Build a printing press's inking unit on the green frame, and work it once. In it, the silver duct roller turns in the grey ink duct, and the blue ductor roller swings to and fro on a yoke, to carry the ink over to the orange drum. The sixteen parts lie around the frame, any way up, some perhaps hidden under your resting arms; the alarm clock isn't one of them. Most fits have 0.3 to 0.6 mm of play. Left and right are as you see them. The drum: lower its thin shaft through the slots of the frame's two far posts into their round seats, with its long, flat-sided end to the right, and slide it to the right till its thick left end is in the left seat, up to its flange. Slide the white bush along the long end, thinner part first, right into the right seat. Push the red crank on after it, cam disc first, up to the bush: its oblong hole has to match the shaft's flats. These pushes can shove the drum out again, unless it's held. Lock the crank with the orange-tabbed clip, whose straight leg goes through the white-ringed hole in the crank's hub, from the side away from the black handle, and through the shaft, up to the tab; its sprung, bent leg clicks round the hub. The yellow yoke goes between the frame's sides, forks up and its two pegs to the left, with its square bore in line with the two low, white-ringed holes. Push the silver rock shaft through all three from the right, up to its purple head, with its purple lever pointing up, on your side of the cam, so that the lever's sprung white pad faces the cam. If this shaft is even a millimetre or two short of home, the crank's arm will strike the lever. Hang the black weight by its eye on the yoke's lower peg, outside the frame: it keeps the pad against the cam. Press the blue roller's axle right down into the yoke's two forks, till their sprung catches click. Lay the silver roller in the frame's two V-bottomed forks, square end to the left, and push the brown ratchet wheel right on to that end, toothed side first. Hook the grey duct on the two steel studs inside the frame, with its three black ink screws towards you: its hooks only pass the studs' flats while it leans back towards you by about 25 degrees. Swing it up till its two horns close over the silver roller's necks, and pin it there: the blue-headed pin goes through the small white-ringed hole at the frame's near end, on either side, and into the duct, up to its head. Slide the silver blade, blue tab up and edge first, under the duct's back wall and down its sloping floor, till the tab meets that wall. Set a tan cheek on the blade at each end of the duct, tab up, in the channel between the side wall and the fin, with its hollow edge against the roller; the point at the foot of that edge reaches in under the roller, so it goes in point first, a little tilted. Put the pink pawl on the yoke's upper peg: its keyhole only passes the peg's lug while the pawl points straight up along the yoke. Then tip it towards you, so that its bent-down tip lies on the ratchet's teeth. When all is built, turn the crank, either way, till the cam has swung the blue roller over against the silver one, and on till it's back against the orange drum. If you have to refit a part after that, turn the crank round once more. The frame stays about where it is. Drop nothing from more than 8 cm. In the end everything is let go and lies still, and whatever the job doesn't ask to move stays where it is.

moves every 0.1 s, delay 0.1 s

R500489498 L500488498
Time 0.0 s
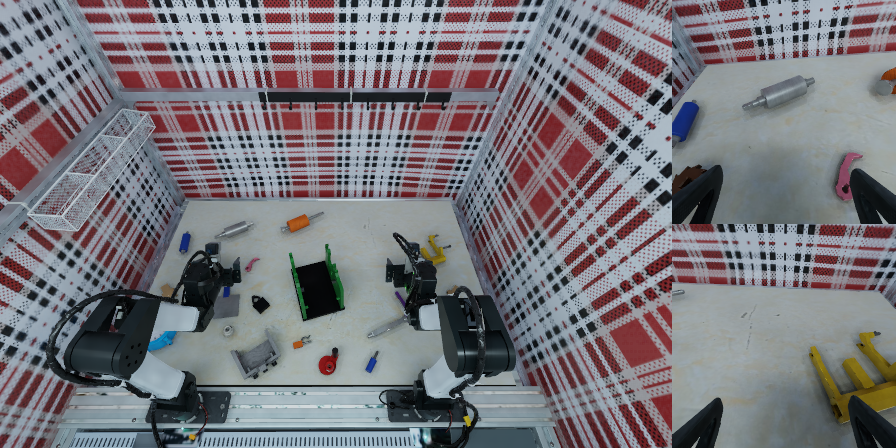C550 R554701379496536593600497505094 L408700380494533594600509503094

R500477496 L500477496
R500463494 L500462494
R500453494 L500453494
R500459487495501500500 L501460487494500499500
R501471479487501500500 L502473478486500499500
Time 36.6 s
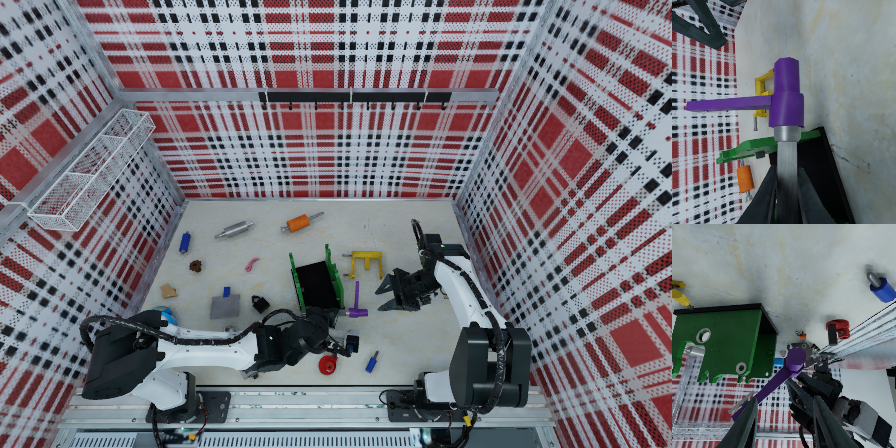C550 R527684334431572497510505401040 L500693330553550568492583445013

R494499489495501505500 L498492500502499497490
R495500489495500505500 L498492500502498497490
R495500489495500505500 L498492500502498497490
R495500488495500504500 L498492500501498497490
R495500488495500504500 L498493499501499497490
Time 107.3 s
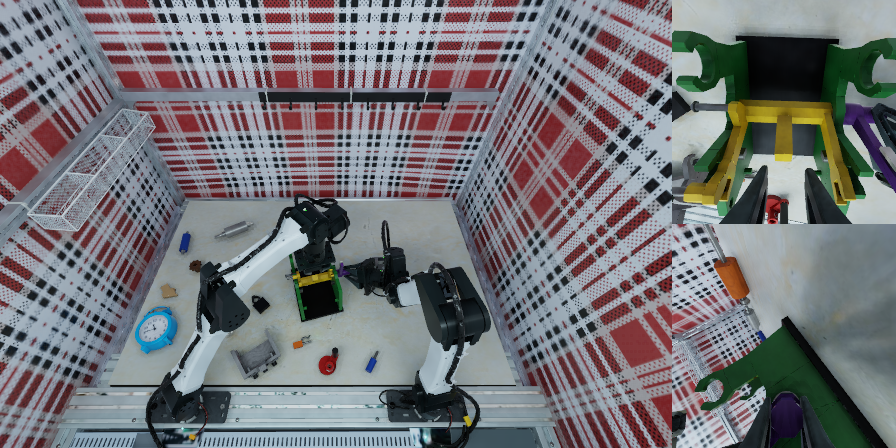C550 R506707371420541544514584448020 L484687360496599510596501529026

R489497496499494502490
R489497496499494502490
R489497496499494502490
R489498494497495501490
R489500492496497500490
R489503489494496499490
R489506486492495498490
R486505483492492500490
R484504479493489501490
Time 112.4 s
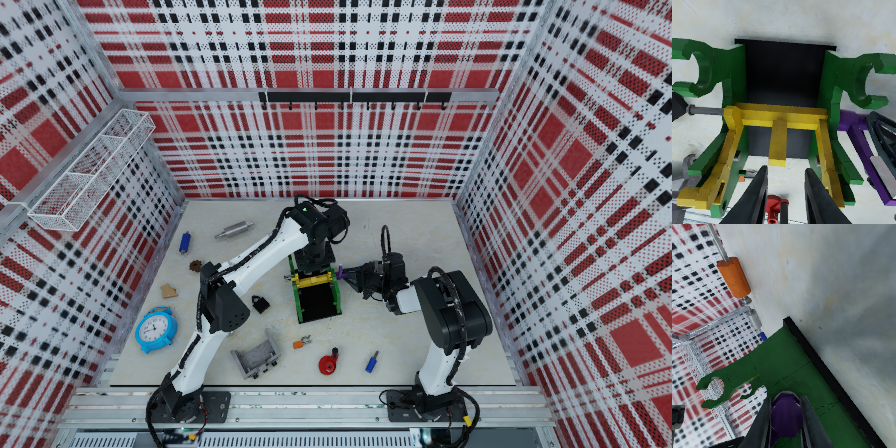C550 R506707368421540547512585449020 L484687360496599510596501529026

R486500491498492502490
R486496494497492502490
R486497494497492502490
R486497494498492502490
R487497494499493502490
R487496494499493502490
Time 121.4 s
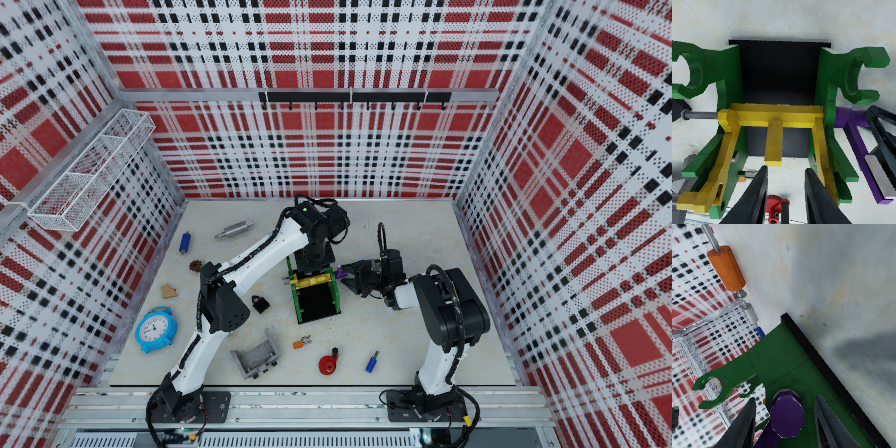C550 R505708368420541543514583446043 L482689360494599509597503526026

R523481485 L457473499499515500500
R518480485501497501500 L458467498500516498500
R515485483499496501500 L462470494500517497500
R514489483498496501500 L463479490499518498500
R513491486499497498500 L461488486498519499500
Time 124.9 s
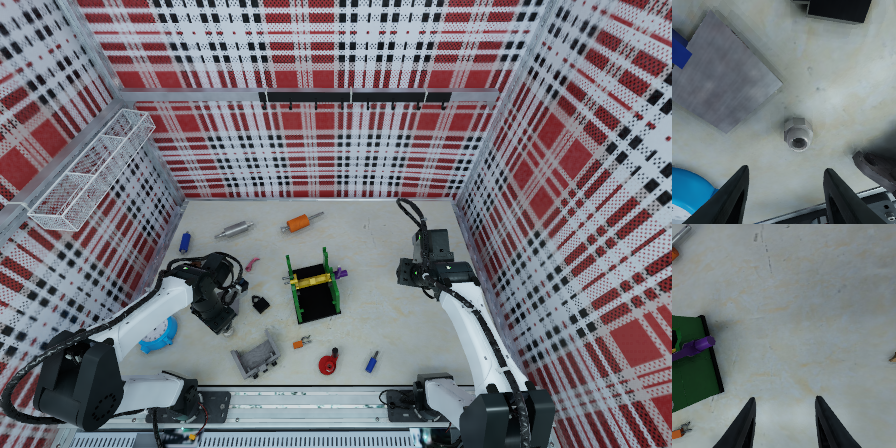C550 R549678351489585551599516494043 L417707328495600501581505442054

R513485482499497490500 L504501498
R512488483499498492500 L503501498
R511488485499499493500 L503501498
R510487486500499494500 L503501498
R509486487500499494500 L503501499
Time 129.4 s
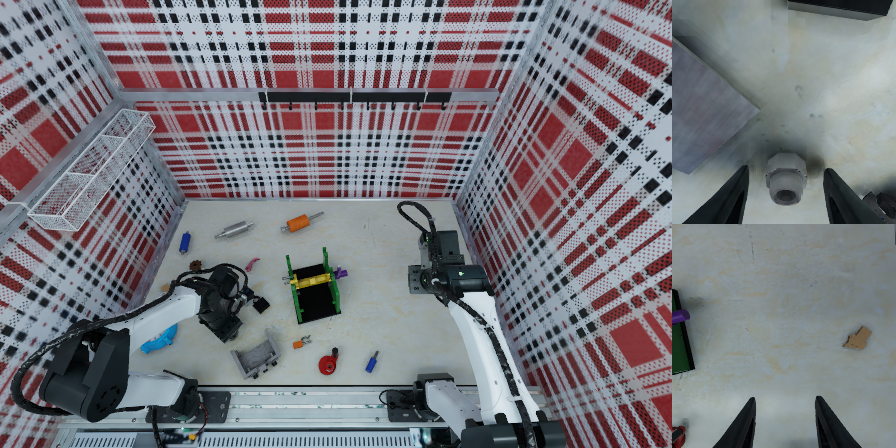C550 R555673343500587549600500500043 L419719327499600503580503441054

L500503499
L500504499
L500503499
L500503499
L500504499
L500504499
L500503499
L500503498
L500503498
L500503498
L500503498
L500503498
L500503499
L500502499
hold
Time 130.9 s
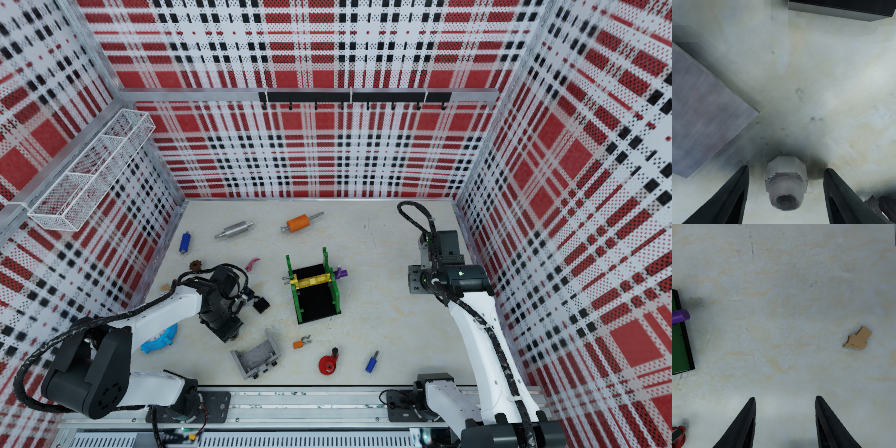C550 R555673343500587549600500500043 L419720327498600501580502441054

hold
L500500500500500500460
L500500500500500500460
L500500500500500500465
L500500500500500501474
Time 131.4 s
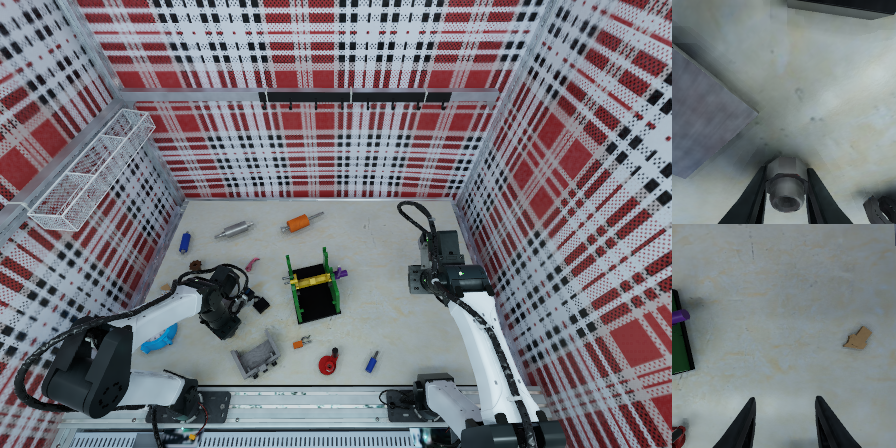C550 R555673343500587549600500500043 L419720327498600501580502441027

L500500500500500501474
L500500500500500500474
hold
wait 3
R487498503498500506500 L500487500
R475495506496500512500 L500474500
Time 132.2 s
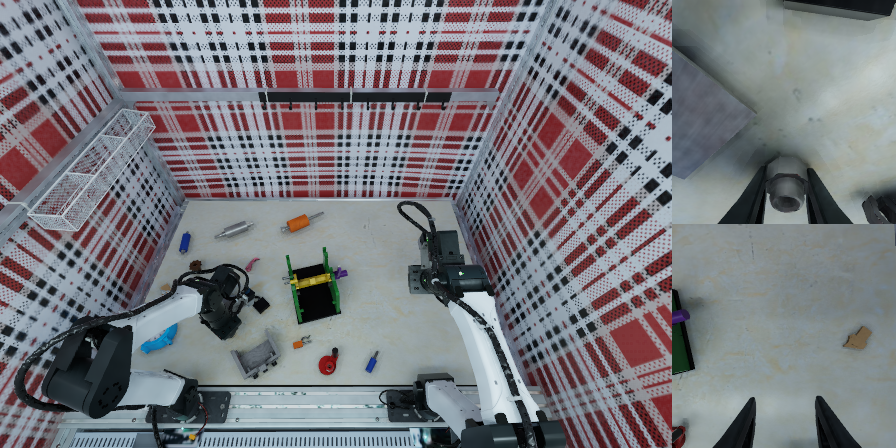C550 R555673344500587548600500499043 L419720327498600501580502440027

R462493509493500518500 L505463505506506498490
R453493508490500523500 L510456512512511495490
R448493505488501525500 L514460512515516493490
R447493501486502526500 L516465512515519493490
R446493498484502526500 L517469513516520493490
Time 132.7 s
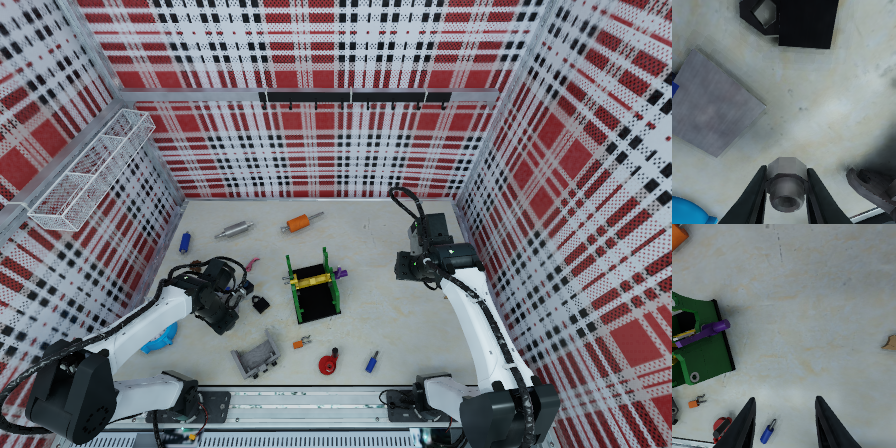C550 R541669349481589541597522496043 L422708329504599513574505433027

R446492496482502525500 L518469516518521493490
R446492494481502524500 L520468518520521493490
R446492492479502523500 L521467520522522493490
R447492490478503522500 L522467521523522493490
R448492489477503521500 L522467521524522493490
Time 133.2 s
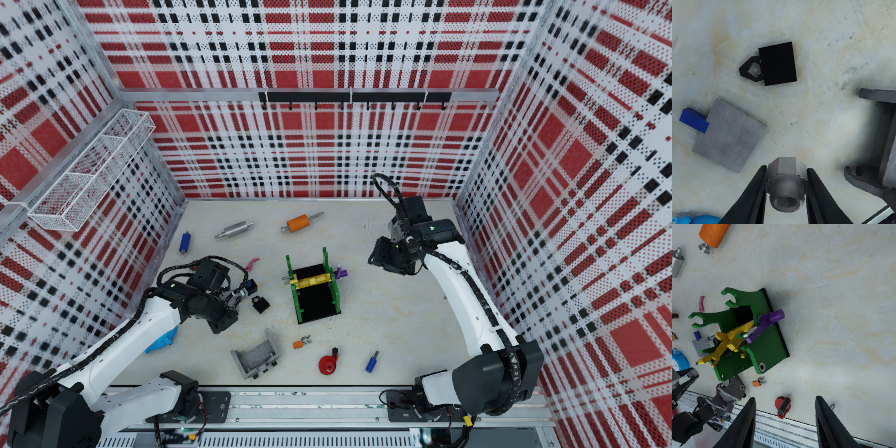C550 R523665352459588525588545486043 L427700332516595528557514419027

R449492487475503520500 L522468519525522494490
R450492485474503519500 L523469518525521495490
R451491484473503518508 L522471515525521495490
R451491482473502517509 L521471514525520496490
R452490481472502515505 L521470514526520496490
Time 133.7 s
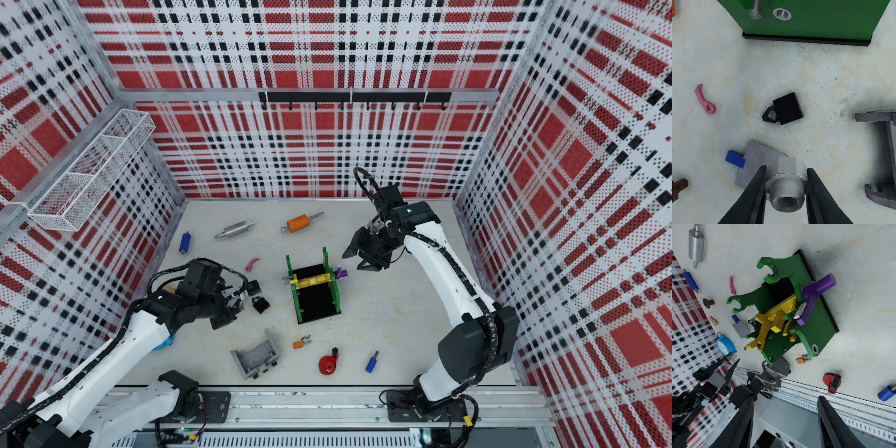C550 R505662351442581505576557468051 L434691336530584545538533414027

R453490480471502514500 L521467513527520496490
R455490479470501513500 L521466512527520497490
R457491478469501512500 L521465511528519497490
R458491477469501510500 L521464509529519497490
R458490476468501509500 L520464508529518497490
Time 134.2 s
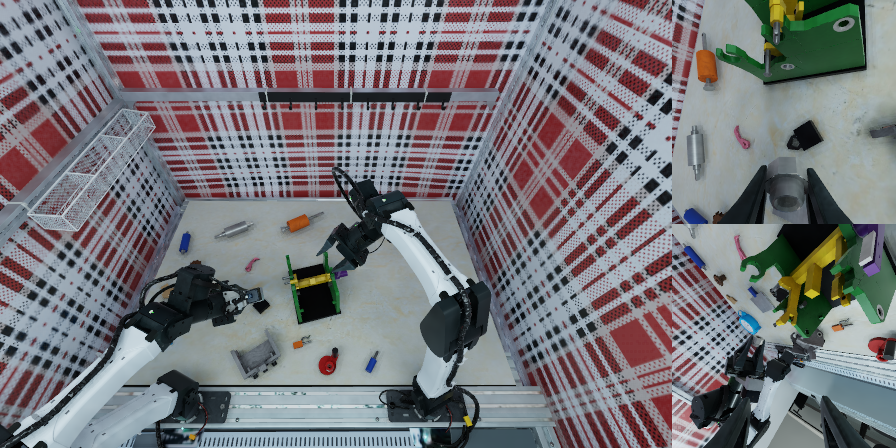C550 R489659348431571484567554449051 L440684338544569557520554419027

R459490475468501508500 L519462507530518498490
R461489475467500507500 L519460505531517498490
R463490475467500506500 L518460503531517498490
R464490475466500505500 L517460501531516498490
R465491473466499504500 L516460500532515498490
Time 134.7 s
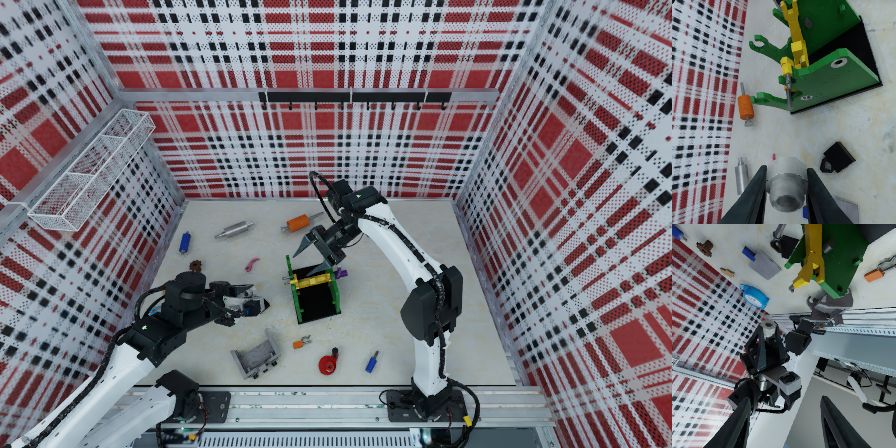C550 R475656344425557466562541433051 L444675338556551565506576435027

R465490473466499503500 L516460498532515499490
R467490474466498502500 L515461496533514499490
R471490476468498501500 L513461496533513499490
R480493481474499500500 L510468497526509498490
R489495484481499500500 L509468495527509498490
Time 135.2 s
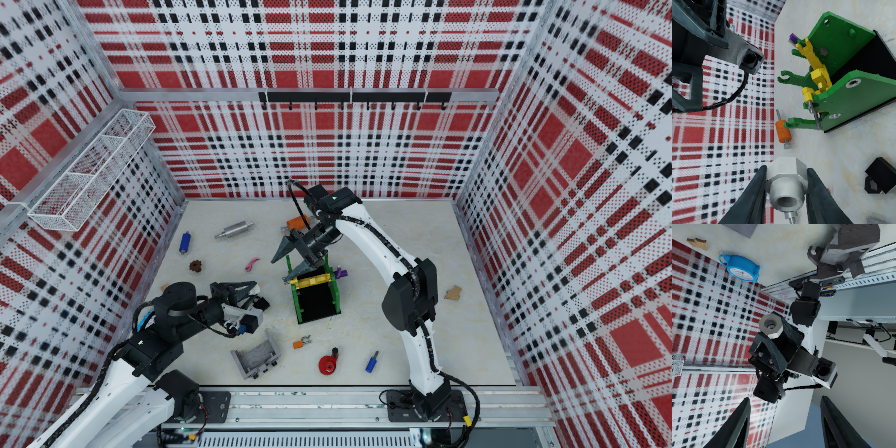C550 R463654338424542450561520424051 L448668336566531568497592460027

R495495487487499500500 L509468493528509498490
R497496489490499501500 L507473494524507498490
R497498490492498501500 L507471493524507498490
R497498490493498501500 L506471493524506498490
R497499491493498501500 L505473491524506498490
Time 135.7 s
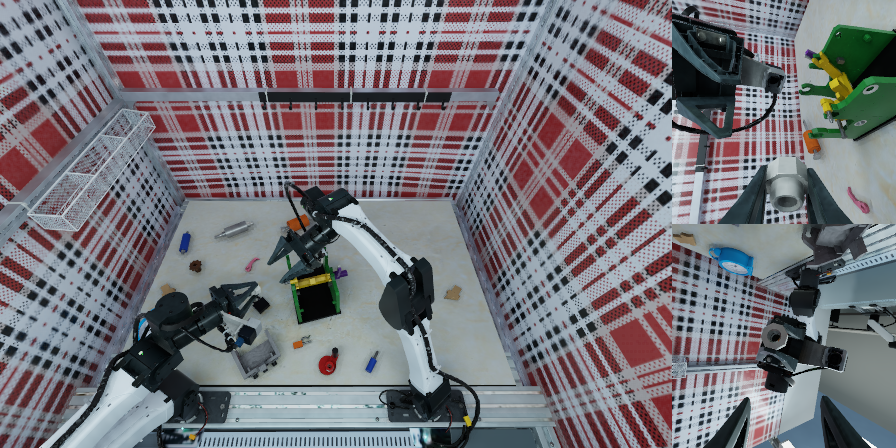C550 R462653337424540449561515422051 L450665333572518567494598481027

R497499491493498501500 L504475493520505497490
R497499491493498501500 L503475494519504497490
R497499491493498501500 L503475493520504497490
R497499491493498501500 L503475491521504497490
R497500492494498500500 L503476491520504497490
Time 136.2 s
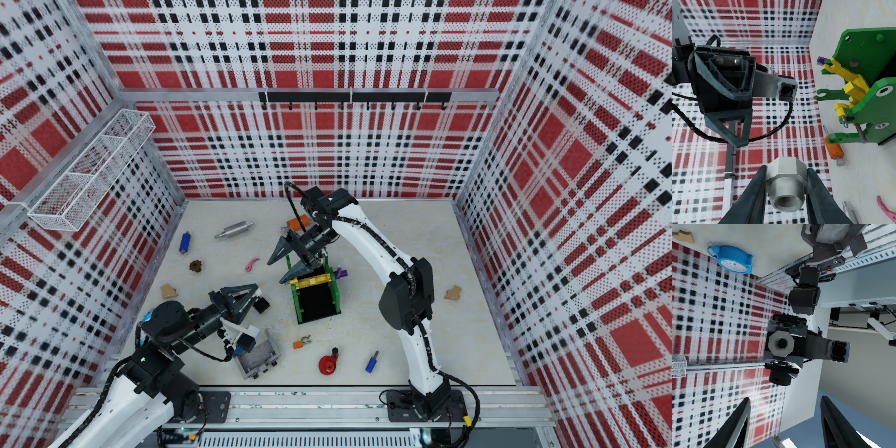C550 R462653337424538447561514422051 L451663331575507566493600497027

R498501494496499500500 L502477493516503497490
R499502497 L501478496512502497490
L500480497510501497490
L499482497508501497490
L499483498508500497490
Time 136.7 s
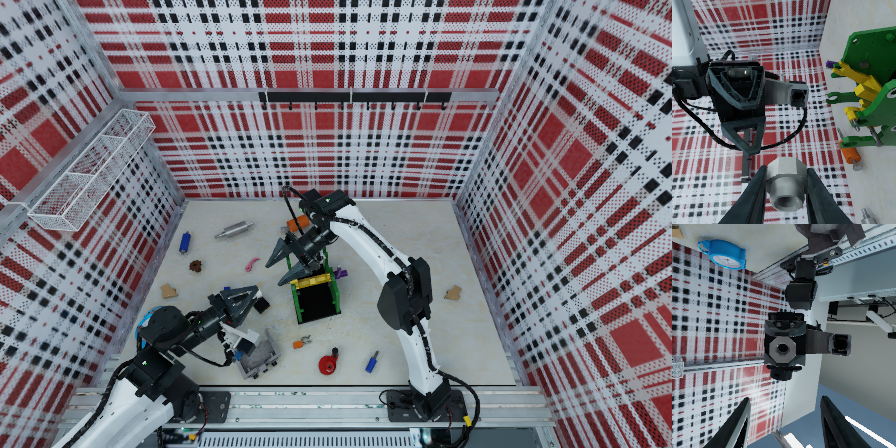C550 R461653335424536445562511422051 L452661330577502564493600505027

L499483498507500497490
L499483498507500497490
L499483499507500497490
R500497499 L499483499507500497490
R500497499 L499483498507500497490
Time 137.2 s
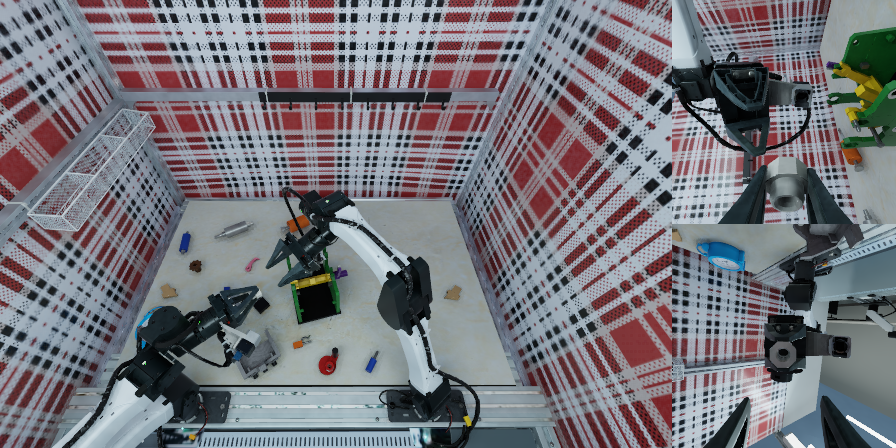C550 R461654335424536445562510422051 L452661330577502563493600505027

R500497499 L499483498507500497490
R501497499 L499484498507500496490
R501497499 L499483499507500496490
R501497499 L499484499507500496490
R501497498 L499484498506500497490
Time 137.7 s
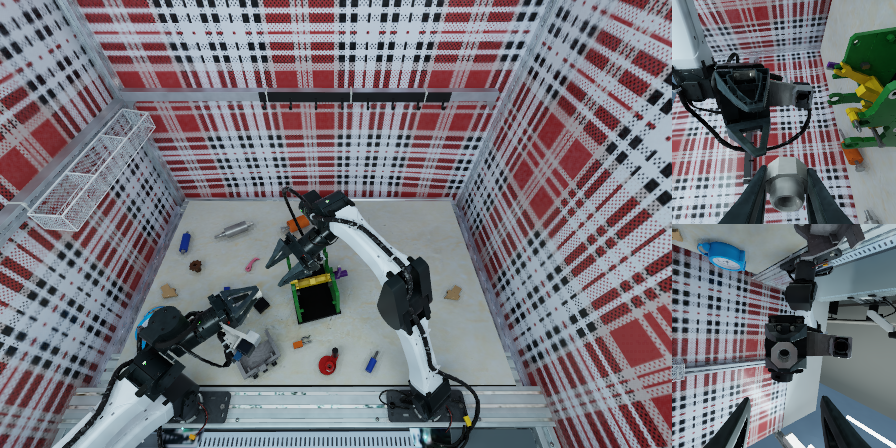C550 R461654336424536445562511422051 L452661330578502563493600506027

R501497498 L499485498506500497490
R501497499 L499485498506500497490
R501497499 L498485499506500497490
R501497499 L499485499506500497490
R501497499 L499485498506500497490
R501497499 L498485499506499497490
R501497499 L498485499506499497490
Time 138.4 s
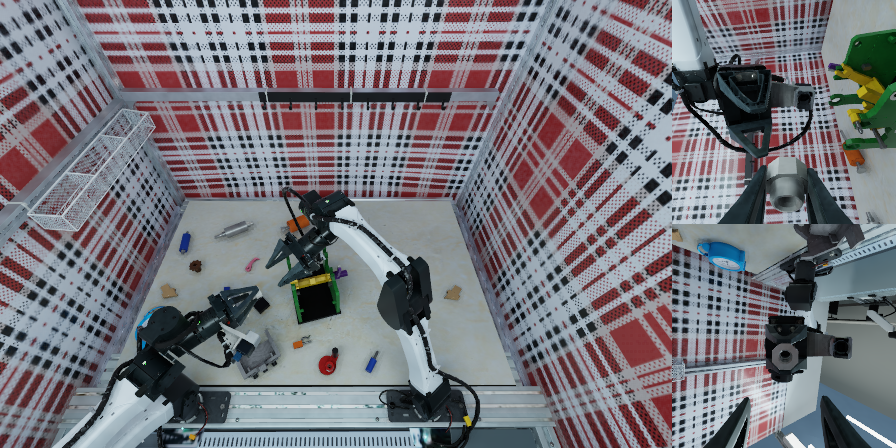C550 R461654336424536445562510422051 L452661329578501563493600506027

R501497499 L498485499506499497490
R501497499 L498485499506499497490
R501497499 L498485500506499497490
R501497499 L498486500505499497490
R501497499 L497479500508498496490
R501497499 L497472500510498494490
R501497499 L496473500510498495490
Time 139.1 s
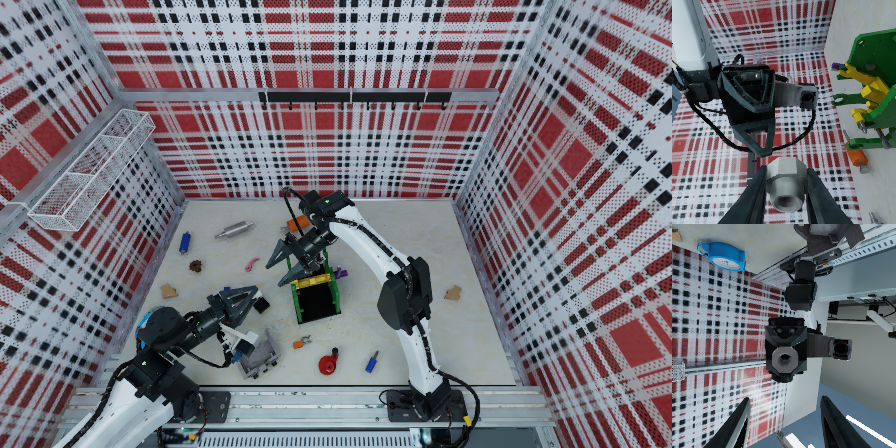C550 R461654336424536445562510422051 L452659329578499563495599509027

R501497499 L497476500509498495490
R500497499 L497483500506499497490
R500497499 L498488500504499498490
R501497499 L498492500503499499490
R500497499 L499495500501499499490
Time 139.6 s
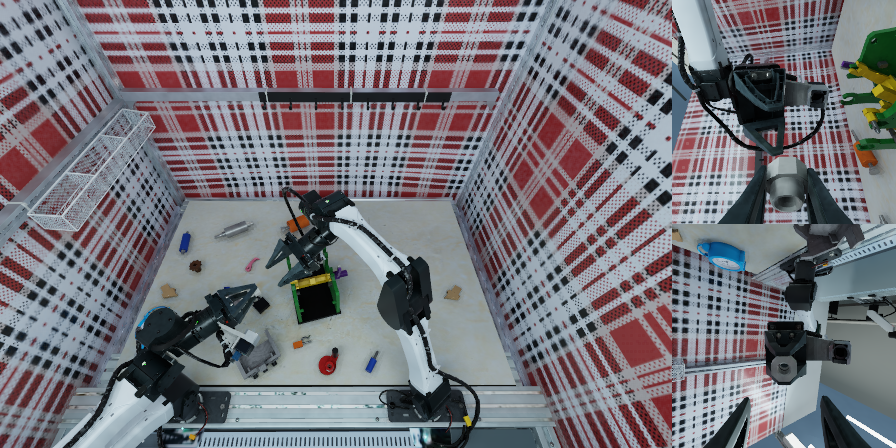C550 R461654336424536445562510422051 L452657329578496563496599511027

R500497499 L499498500500499500490
R501497499 L499499500
R501497499 L499497500
R501497499 L499496500
R500497499 L498495500
R500497499 L498494501
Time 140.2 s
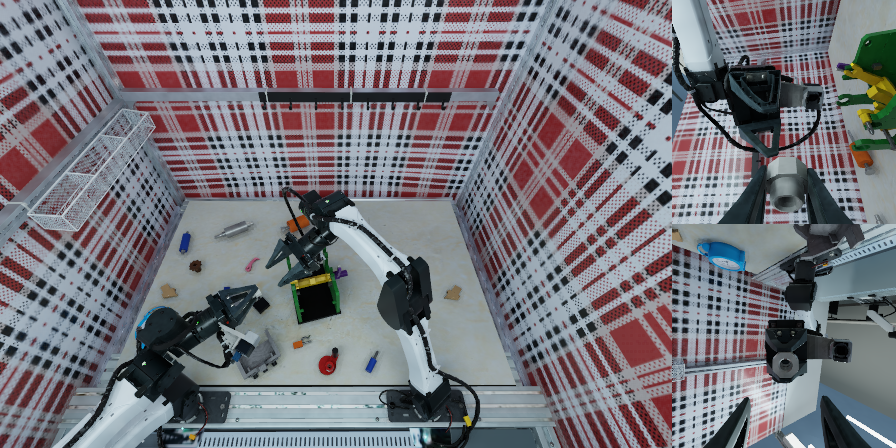C550 R461654336424536445562510422051 L452658329578498562495599510027

R501497499 L498494501
R500497499 L498494501
R500497499 L498494501
R500497499 L498494501
R500497499 L498494501
R501497499 L498494501
R500497499 L498494501
R500497499 L498494500
R500498499 L498494500
R500498499 L498494500
R500498499 L498495501
R500498499 L498495501
L499495501
L499495501
L499495501
L499495501
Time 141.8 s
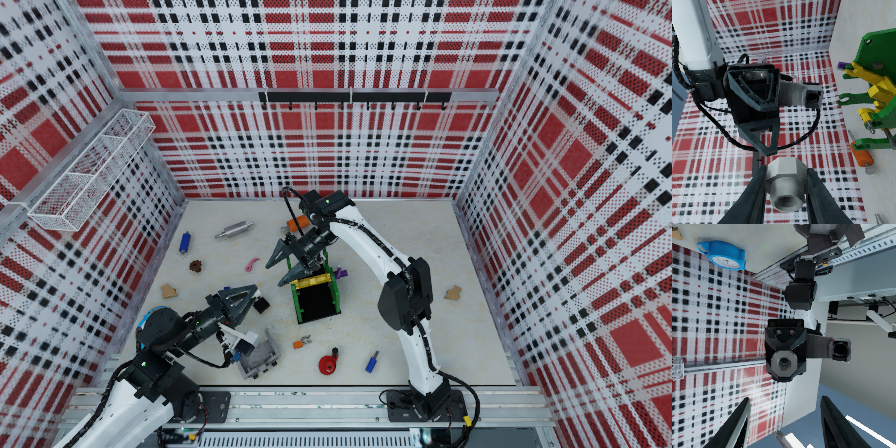C550 R461653335424536445562511422051 L452658329578498563495599510027

L499495501
L499495500
L499495501
L499495501
L499495500
L498491501503500499490
L498487501504499498490
L499487500504500498490
L499487500504500498490
L500490500503500499490
L500493499
L500495499501500499490
L500495500
L500495500
L500495500
L500495500
L500495500
L500495500
L500495500
L500495500
L500495500
L500495500
L500495500
L500495500
L500495499
L500495500
L500495500
L500495500
L500495500
L500495500
L500495500
L500495499
L500495500
L500495500
L500495500
L500495500
L500495500
R493504496499499500500 L500495500
R486507492499499501500 L500495500
R486507492 L500495500
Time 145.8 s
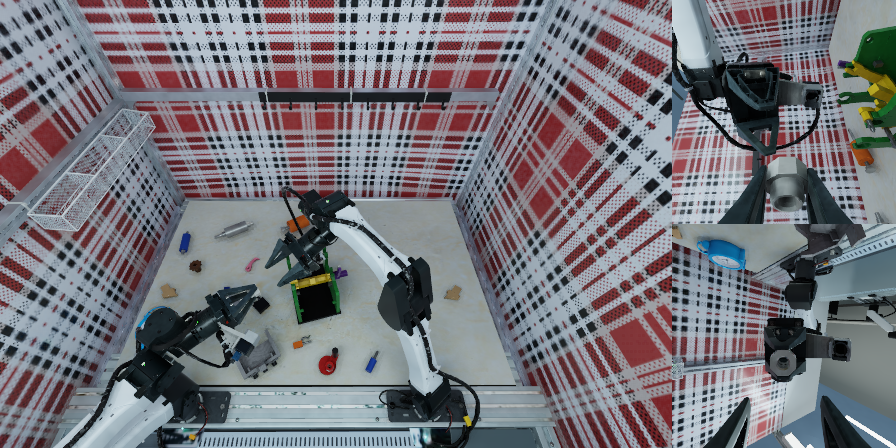C550 R460654334424536445562512422051 L452658329577498563495599510027

R486509491 L500495500
R487508495498501501500 L500495500
R488509495 L500495500
R488508496 L500495500
R489507497 L500495500
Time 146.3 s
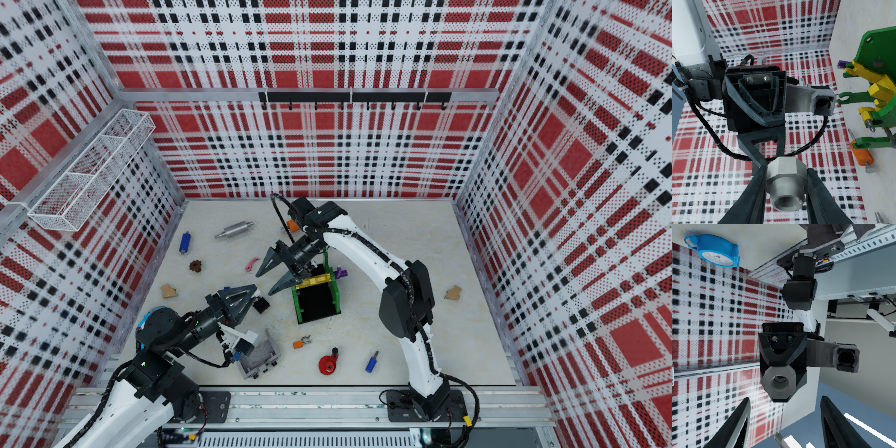C550 R455656330425534444563510423051 L452658329577498563495599510027

R490506497 L500495500
R494505498 L500495500
R494506498 L500495500
R494506498 L500495500
R494508497 L500495500
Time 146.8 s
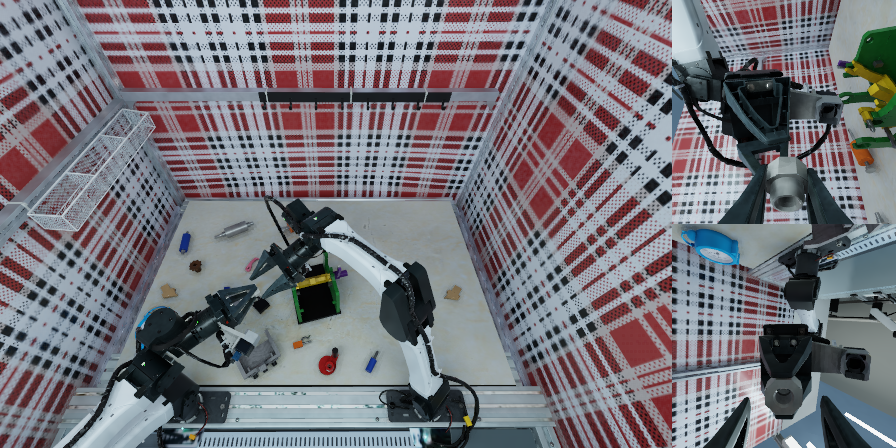C550 R452657329424534444562510422051 L452658329577498563495599510027

R496507497 L500495500
R498506499 L500495500
R499505501 L500495500
R500506501 L500495500
R500506501 L500495500
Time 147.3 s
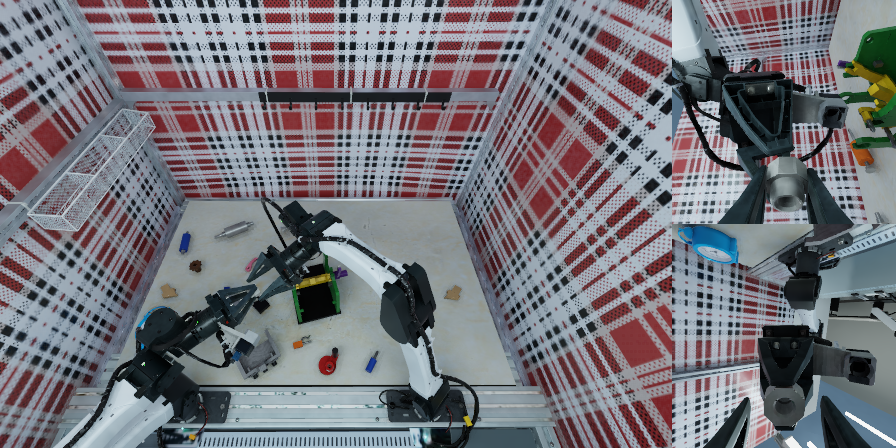C550 R451657328424533444562510422051 L452658329577498563495599510027

R501506501 L500495500
R501506501 L500495500
R501506501 L500495500
R501506500 L500495500
R501506500 L500496500
R501506501 L500498500
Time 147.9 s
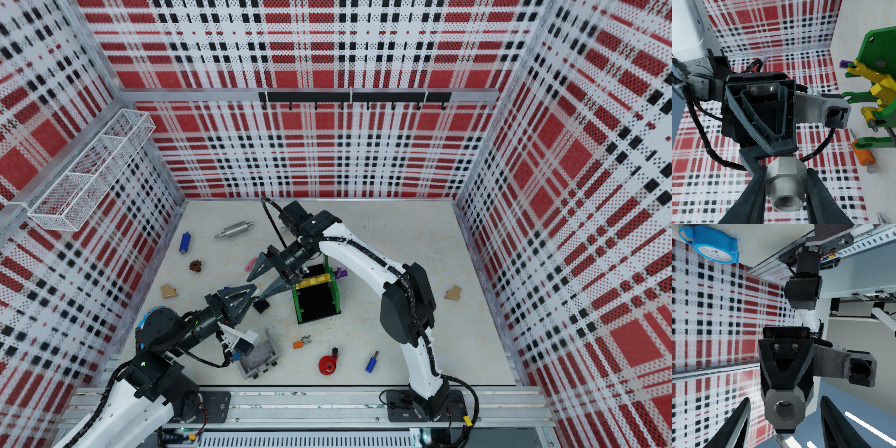C550 R451657328424533444562510422051 L452657329577497563496599511027

R501506501
R501506501
R501506500
R501506501
R501506501
R501505501
R501505501
R501505501
R501505501
R500505501
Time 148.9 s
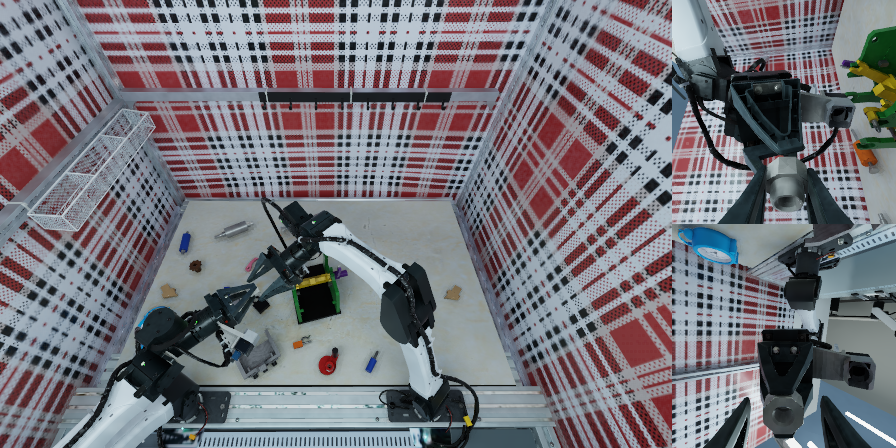C550 R451658328424533444562509422051 L452657329577496563496599511027

R500503501
R500502501
hold
hold
R500498501
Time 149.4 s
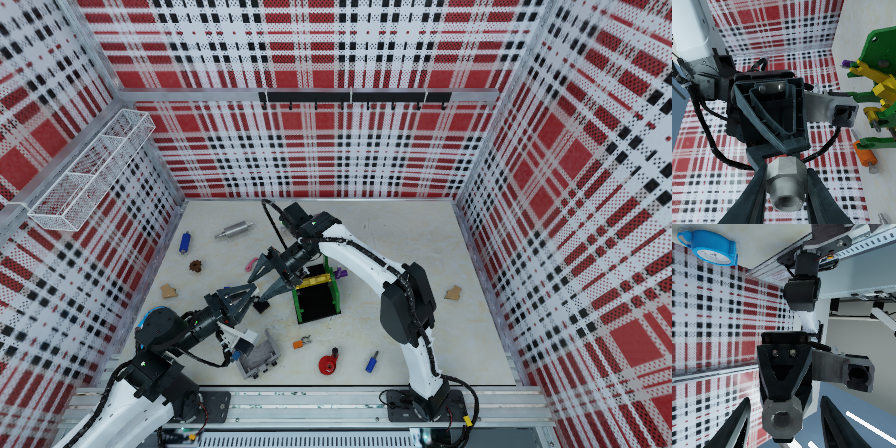C550 R451658328424533444562509422051 L452657329577496563496599511027

R500496501
R500496501
R500496501
R500496501
R500496501
R500497501
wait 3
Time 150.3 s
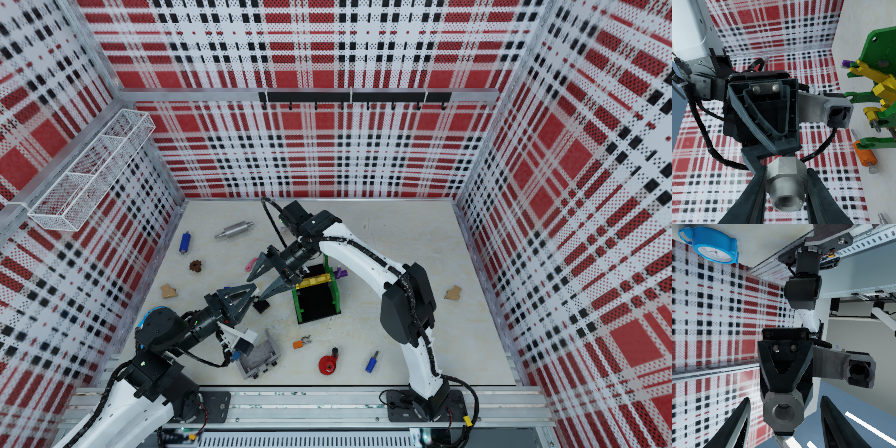C550 R451657328424533444562510422051 L452657329577496563496599511027

hold
R500501501501500499460
R500500501500499499460
R500501501500499500466
R499503501499499500473 L499502501
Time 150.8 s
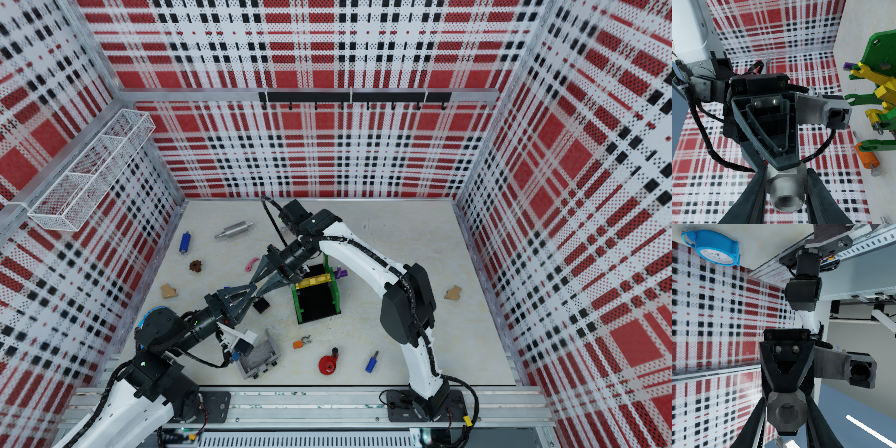C550 R451656328425536445562511422027 L452656329578495562497599512027

R499505500498499501473 L499505501
R499505500498499501473 L499505501
R499505501 L499505501
R499505500 L499505501
R499505500 L499505501
R499505500 L499505501
R500505501 L499504501
R500505501 L499504501
R500505501 L499504501
R499505500 L499504501
R499505500 L499504501
R499505499 L499504501
R499505500 L499504501
R499505500 L499504501
R499505500 L500504501
R499505500 L500504501
R499505500 L500504501
R499505500 L500504501
R499505500 L500504501
R499505500 L500504500
R499505500 L499504501
R499505499 L500504501
R499504499 L500503500
R500503499
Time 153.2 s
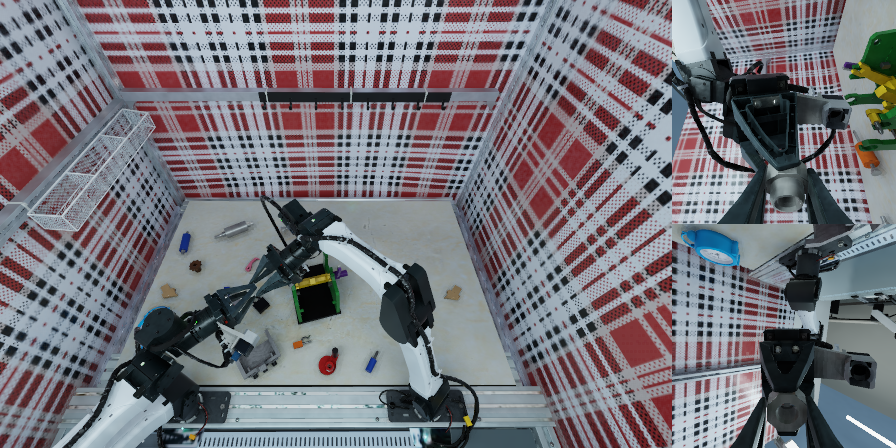C550 R451656328425535444562510422027 L452656329578496562496599511028

R500502500
R500502500
R500502499
L500501500500500500516
R500502500 L500501500500500500516
L500501500500500500515
L501494499503501499500
